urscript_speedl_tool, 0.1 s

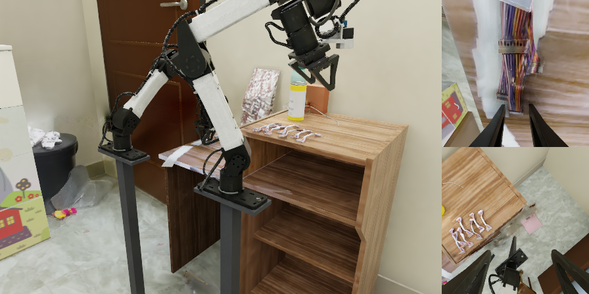R 243 129 809, 48 88 9, 19 0 -98, 94. L -67 505 1458, -1 100 -2, 82 0 -57, 36. Camera 523, 0 35 94, 100 0 0

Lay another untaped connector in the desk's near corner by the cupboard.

speedl(in_tool([0.000, 0.000, 0.000, 0.00, 0.00, 0.00]), a=5) # right
rq_move(0) # right
speedl(in_tool([0.000, 0.000, 0.000, 0.00, 0.00, 0.00]), a=5) # left
rq_move(160) # left
